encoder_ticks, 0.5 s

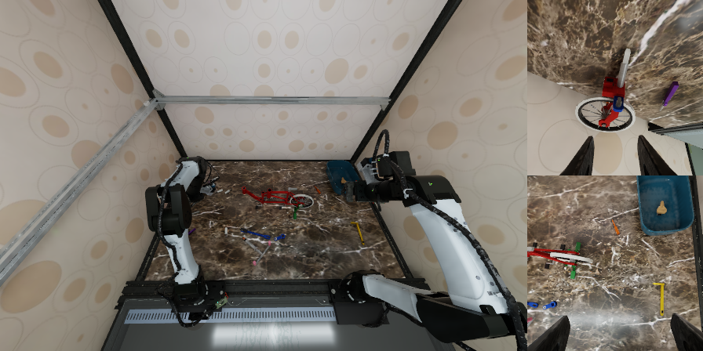R joints 4 70 85 -74 0 4, 279 -289 297, 52 4 -85, 0 -100 -5, 93. L joints 5 119 97 -79 -28 54, 350 413 110, -20 45 -87, -80 -59 -12, 40. Camera -55 63 793, 65 -1 -76, -1 -100 1
2090,2845,3020,1211,2047,2094,93,2101,3398,3155,1155,1732,2664,40

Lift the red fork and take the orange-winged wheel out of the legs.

2090,2845,3020,1211,2047,2094,93,2118,3442,3137,1146,1678,2742,39
